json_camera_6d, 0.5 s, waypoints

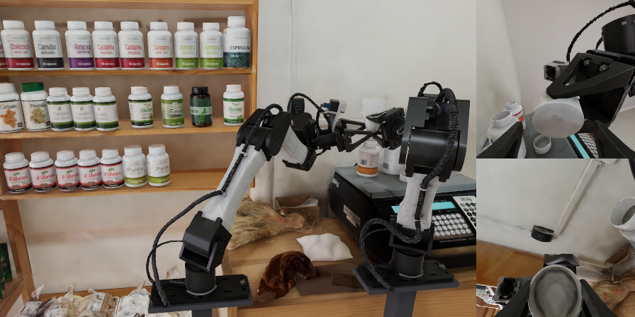R 392 -98 1002, -45 -21 87, 32 87 38, 48. L 376 -84 1013, 95 -20 -26, -16 41 -90, 73. Camera 604, 0 -95 -30
{"right": {"position": [0.392, -0.098, 1.002], "rotation": [0.835, -0.446, 0.322, 0.318, 0.869, 0.380], "gripper": 0.048}, "left": {"position": [0.376, -0.084, 1.013], "rotation": [-0.285, -0.890, -0.356, -0.156, 0.410, -0.899], "gripper": 0.073}}

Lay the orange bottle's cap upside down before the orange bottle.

{"right": {"position": [0.416, -0.066, 1.016], "rotation": [0.685, -0.662, 0.302, 0.600, 0.749, 0.280], "gripper": 0.005}, "left": {"position": [0.291, -0.108, 1.000], "rotation": [-0.022, -1.000, 0.000, 0.083, -0.001, -0.997], "gripper": 0.074}}
